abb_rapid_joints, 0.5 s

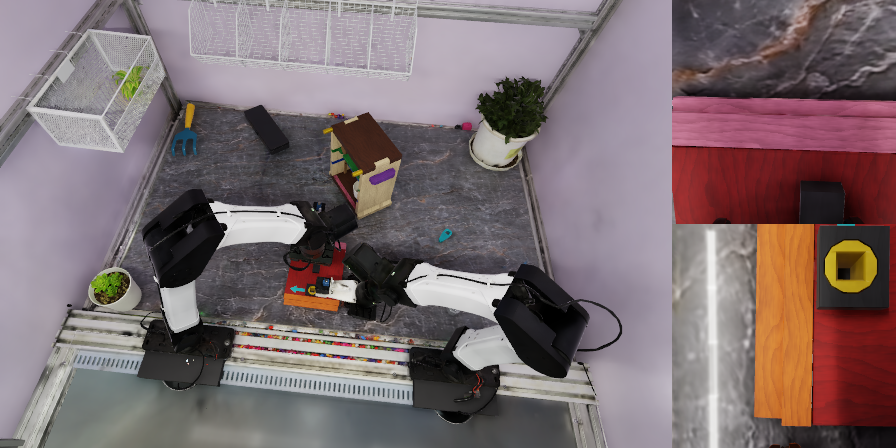R joints 58 80 34 -22 -14 -29, 116 -48 28, 0 44 -90, 100 -2 -1, 0. L joints -53 106 67 -45 -14 -51, 236 48 33, 24 5 -97, -3 -100 -6, 47. Camera -160 -30 888, 50 3 -87, 10 -100 2
T_ROB_R: MoveAbsJ [57.7,79.8,33.8,-21.9,-14.5,-28.8], vmax, fine, tool0;
T_ROB_R: g_MoveTo 0.0;
T_ROB_L: MoveAbsJ [-53.4,105.8,66.8,-44.9,-13.9,-51.0], vmax, fine, tool0;
T_ROB_L: g_MoveTo 46.8;

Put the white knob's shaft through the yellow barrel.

T_ROB_R: MoveAbsJ [52.0,72.1,34.1,-42.5,-10.7,-35.3], vmax, fine, tool0;
T_ROB_L: MoveAbsJ [-52.6,96.3,63.9,-38.9,-10.7,-40.5], vmax, fine, tool0;
T_ROB_L: g_MoveTo 47.5;
